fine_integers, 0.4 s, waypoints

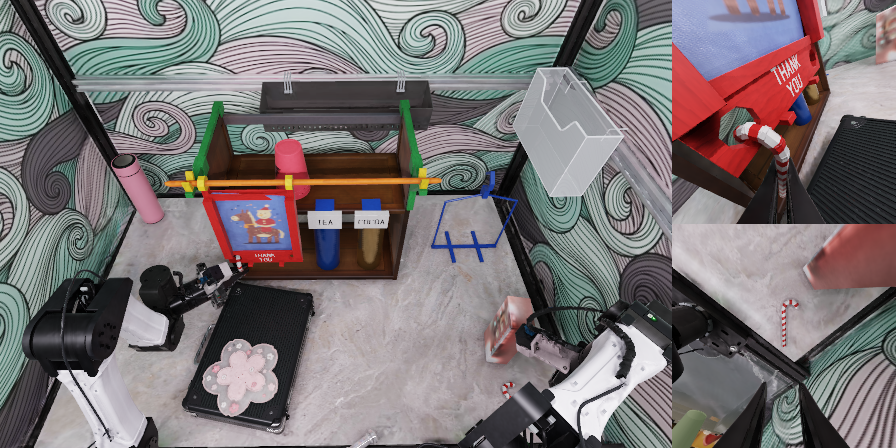R 95 -450 163, 1 -1 -100, 69 -73 1, 34. L 378 167 131, 58 -81 -9, -75 -49 -45, 9. Camera -127 -54 880, 65 0 -76, -1 -100 -1
9504,-44974,16261,29103,11564,101,3392,37817,16661,13142,15995,-13681,18731,950

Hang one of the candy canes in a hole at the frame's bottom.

9501,-44969,16261,29105,11565,101,3334,37521,16540,12840,16300,-13364,18227,2620
